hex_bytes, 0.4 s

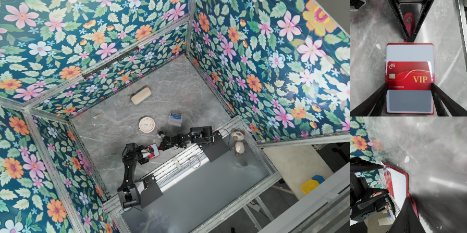R -124 1375 46, -73 61 -31, 56 79 25, 0. L -222 1356 8, 40 90 18, 38 2 -92, 85. Camera 1388, 0 98 21, 100 0 0

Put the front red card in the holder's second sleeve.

800800800800800800FFF87380183E8058197FF278
